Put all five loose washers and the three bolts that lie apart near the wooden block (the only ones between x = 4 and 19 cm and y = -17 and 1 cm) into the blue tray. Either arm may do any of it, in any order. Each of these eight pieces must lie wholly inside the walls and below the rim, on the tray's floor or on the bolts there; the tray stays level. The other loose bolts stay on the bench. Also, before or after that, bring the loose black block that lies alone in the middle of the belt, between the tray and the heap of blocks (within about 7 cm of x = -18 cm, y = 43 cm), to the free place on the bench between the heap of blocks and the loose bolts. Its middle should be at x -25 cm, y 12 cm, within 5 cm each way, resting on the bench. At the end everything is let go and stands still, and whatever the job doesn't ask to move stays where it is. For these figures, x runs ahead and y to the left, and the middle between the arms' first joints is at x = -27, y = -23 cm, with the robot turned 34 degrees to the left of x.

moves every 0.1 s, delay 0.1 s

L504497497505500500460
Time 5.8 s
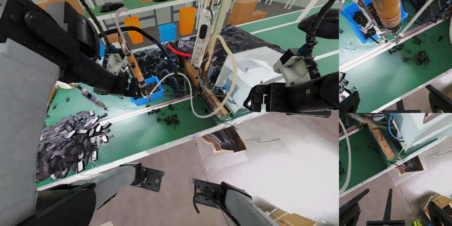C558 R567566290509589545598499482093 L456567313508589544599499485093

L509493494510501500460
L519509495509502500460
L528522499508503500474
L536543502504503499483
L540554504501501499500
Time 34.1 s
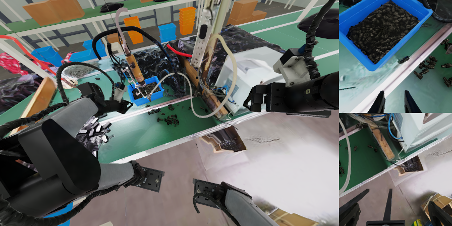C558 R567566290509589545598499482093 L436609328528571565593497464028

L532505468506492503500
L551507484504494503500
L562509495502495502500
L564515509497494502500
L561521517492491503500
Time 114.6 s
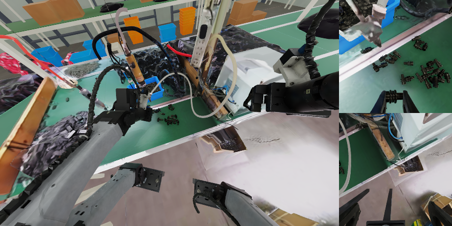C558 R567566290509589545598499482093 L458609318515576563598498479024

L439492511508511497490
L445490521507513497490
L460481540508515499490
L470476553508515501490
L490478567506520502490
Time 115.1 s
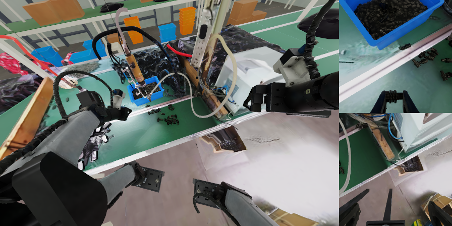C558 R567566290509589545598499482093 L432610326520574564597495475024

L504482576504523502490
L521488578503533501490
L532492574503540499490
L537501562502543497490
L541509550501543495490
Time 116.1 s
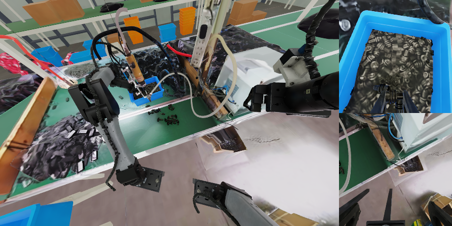C558 R567566290509589545598499482093 L445621373558573536554498416024

L517513501500507495490
L513504501501504496490
L511498502502503496490
L510497502502502496490
L510498500501502495490
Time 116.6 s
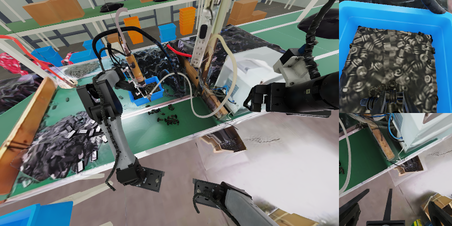C558 R567566290509589545598499482093 L446625373559573534551499414024

L510498499500502495490
L510497499500502495490
L509497499500502496490
L506499499500502497490
L503500499
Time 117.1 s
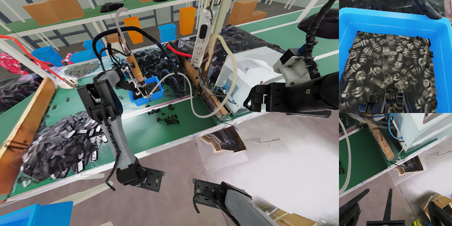C558 R567566290509589545598499482093 L449624373562571534549498413023

hold
hold
hold
hold
L498498501
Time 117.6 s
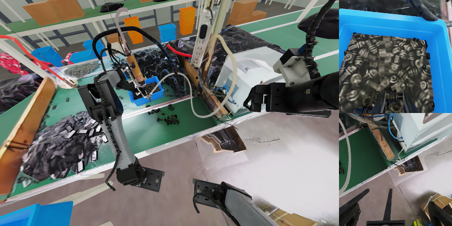C558 R567566290509589545598499482093 L449625372564570532549496413023

L498498502
L498498501
L499499501
hold
hold
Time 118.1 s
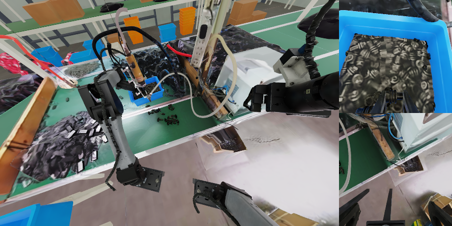C558 R567566290509589545598499482093 L449625373564570533549497413023

L499497500500499501517
L499493501501499501517
L496474500503499502515
L493454499506498503500
L484441500507490504500
L475433500507483505500
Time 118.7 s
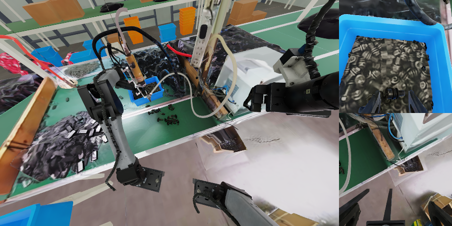C558 R567566290509589545598499482093 L449620373563570534549498413039

L462438498504470506500
L452452497500460506500
L447475495493453505500
L443489498491449504500
L441498498489447503500
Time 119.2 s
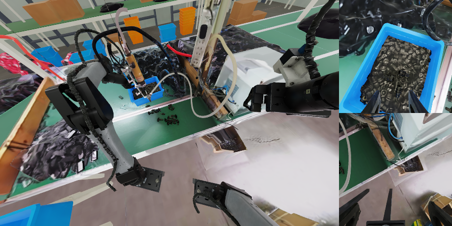C558 R567566290509589545598499482093 L436604371541574553579500439039

L440502495489445503500
L440504496489445503500
L440505496489444504500
L443505497490444504500
L444506497491444504500
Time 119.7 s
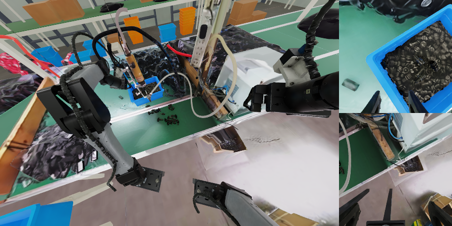C558 R567566290509589545598499482093 L418609369507585552600495495039

L447512498491444502500
L452520496489444500500
L458523495489447499500
L463523493490450499500
L468523492492457500500
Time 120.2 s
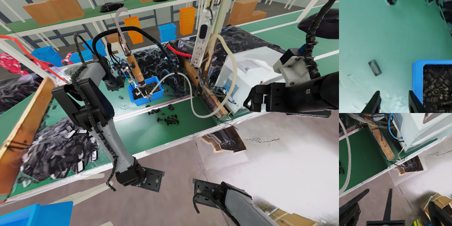C558 R567566290509589545598499482093 L403616372482591537585496552039

L472525492493463500500
L477524493495473501500
L482522495496482502500
L485513494497488503500
L486503496499491505500
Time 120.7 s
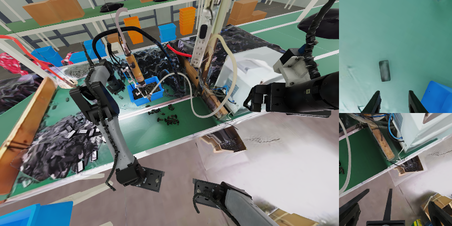C558 R567566290509589545598499482093 L399626371477594525568497573039

L486497497500493505500
L486496497500494505500
L487496497500495505500
L487496497500495505500
L489498497500496505500
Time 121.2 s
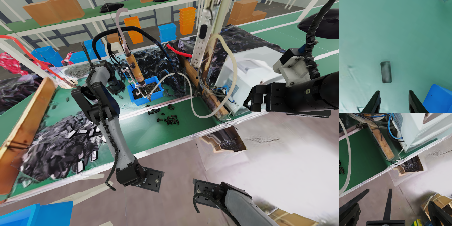C558 R567566290509589545598499482093 L397626371475594524566498575039

L492498498500497503500
L495498500
L498499500
hold
hold
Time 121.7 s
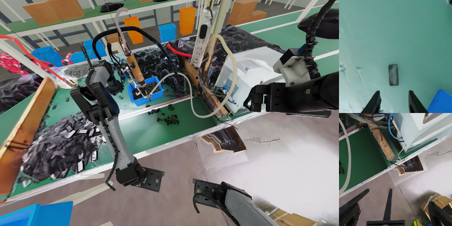C558 R567566290509589545598499482093 L395626370472593523564501577039

hold
hold
hold
L499506503502500501500
L496512506503500501500
L494523506
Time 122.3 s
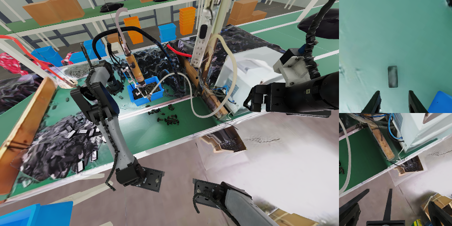C558 R567566290509589545598499482093 L395628371471593523564500577039

L492526506501500500500
L493528505
L496529502498501499500
L499523501
L502516500
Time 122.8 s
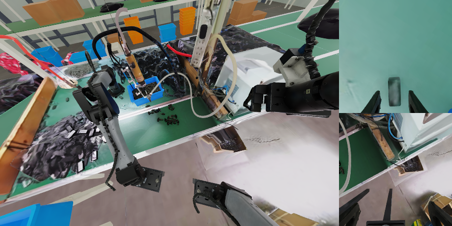C558 R567566290509589545598499482093 L392634372470592524562499578039

L502511500
L502509499
L502510499
L502510499
L502510498
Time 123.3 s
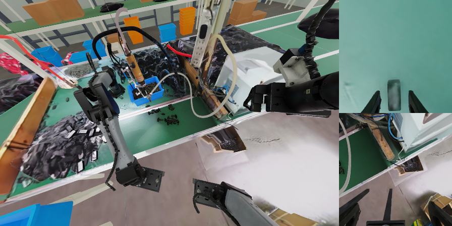C558 R567566290509589545598499482093 L392635372470592525563499578039

L503508498
L502505499
L502501500
hold
hold
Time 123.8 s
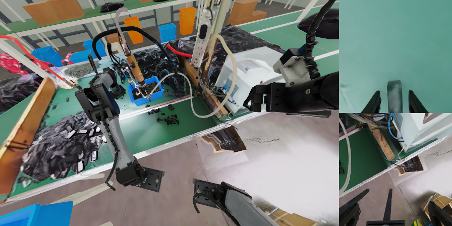C558 R567566290509589545598499482093 L392637372471593523564500577039

hold
L500499500500500500461
L500499500500500500461
L500499500500500500482
L501500500500500500483
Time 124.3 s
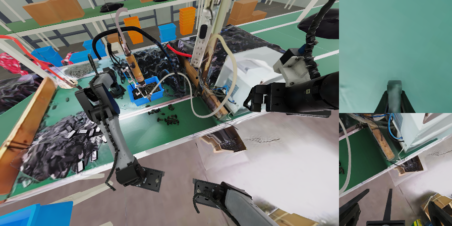C558 R567566290509589545598499482093 L392637372471593524564500577017

L501500499500500500483
L500500499500500500483
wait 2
L500493500501500500490
L500486501502500501490
L501469499504500502490
L503452497505500502490
L505437488506502502490
L505424481508503503490
L514427469508504504490
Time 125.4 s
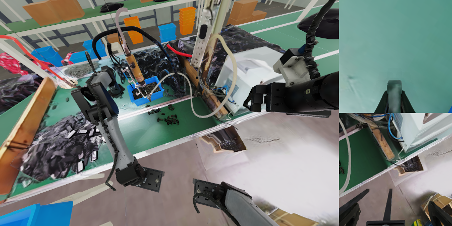C558 R567566290509589545598499482093 L394629368472593525565499576017

L519435463509503505490
L530457451507503505490
L539472446506502505490
L542482439505503504490
L541485439506503503490
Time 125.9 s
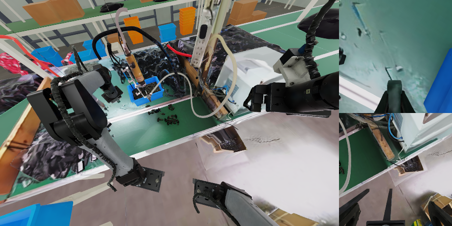C558 R567566290509589545598499482093 L408619342473593525568501573017

L539489442506502503490
L539493445506502502490
L542500449506504501490
L542506448505505501490
L537510454506506501490
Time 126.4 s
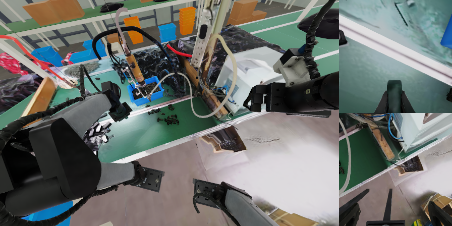C558 R567566290509589545598499482093 L427623313476594526573501568017

L533512461506507501490
L524514474507506502490
L519516484508505502490
L510518495506503502490
L503518502504501501490
